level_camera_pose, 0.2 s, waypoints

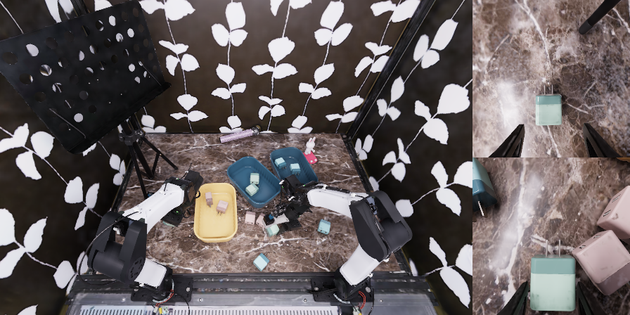R 164 845 340, -46 87 -20, -38 1 93, 50. L -249 794 374, -47 87 13, 22 -3 98, 64. Camera 867, 0 77 64, 100 -1 0
R541711335454587480462501593050 L438699343453587513522497598064

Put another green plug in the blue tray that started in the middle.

R541711335454587480462502593050 L437699342451587510521501598064
